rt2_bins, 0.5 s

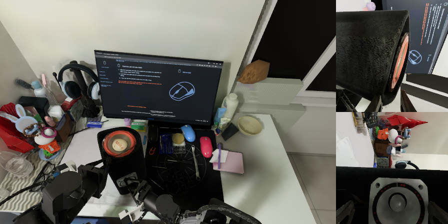R 184 108 154, 51 86 -4, 1 4 100, 93. L 196 164 316, 89 -22 -40, 39 -8 92, 24. Camera -52 -37 872, 66 1 -75, 5 -100 2

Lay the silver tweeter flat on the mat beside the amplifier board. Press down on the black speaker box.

0 128 128 129 128 128 128 0 128 129 127 128 128 128 186
